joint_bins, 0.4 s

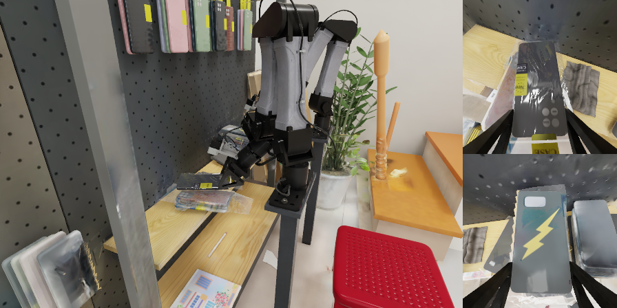R joints 39 78 17 7 27 38, 252 -138 124, 68 -2 -74, -11 -99 -7, 82. L joints -41 97 8 26 -37 -55, 230 193 71, 67 22 -71, 36 -93 6, 74. Camera -101 809 448, 40 -83 -39, -90 -43 -1

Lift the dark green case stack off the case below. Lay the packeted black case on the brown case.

137 141 134 125 134 138 197 135 141 124 141 129 130 174
